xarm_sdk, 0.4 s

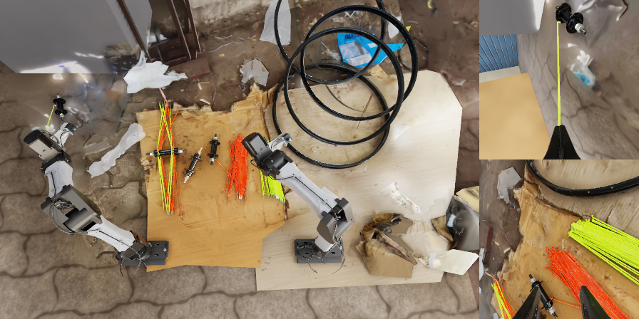R 384 -120 191, 62 -4 -79, -68 -53 -51, 41. L 428 749 173, 57 68 -47, -35 -31 -88, 2. Camera 7 -10 1170, 31 -2 -95, -1 -100 2
right.set_servo_cartesian([384.2, -119.6, 191.1, -147.0, -20.5, -65.1])
right.set_gripper_position(371)
left.set_servo_cartesian([428.2, 749.3, 172.8, -117.9, 3.6, -42.0])
left.set_gripper_position(15)

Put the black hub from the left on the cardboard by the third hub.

right.set_servo_cartesian([363.7, -253.7, 206.8, -153.4, -18.5, -76.6])
right.set_gripper_position(377)
left.set_servo_cartesian([425.3, 746.8, 169.1, -118.9, 3.6, -42.2])
left.set_gripper_position(0)
